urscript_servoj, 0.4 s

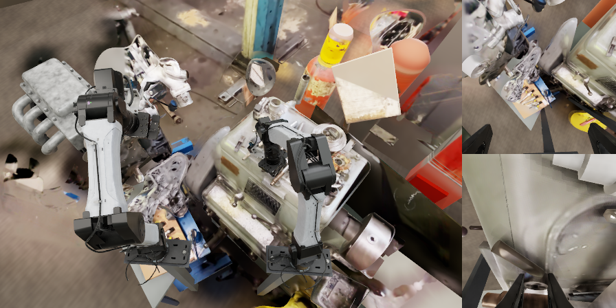R joints 18 115 75 -59 10 -32, 316 -159 26, -9 -20 -98, 77 -64 6, 24. L joints 13 78 97 -84 7 12, 277 273 313, 44 -2 -90, -2 -100 1, 95. Camera -177 -7 952, 52 2 -85, 6 -100 1
servoj([0.3058, 2.0092, 1.3167, -1.0312, 0.1693, -0.5533]) # right
rq_move(191) # right
servoj([0.2216, 1.3541, 1.6963, -1.4666, 0.1157, 0.2099]) # left
rq_move(0) # left

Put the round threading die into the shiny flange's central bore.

servoj([0.3188, 2.0186, 1.3846, -1.0926, 0.1672, -0.5400]) # right
rq_move(255) # right
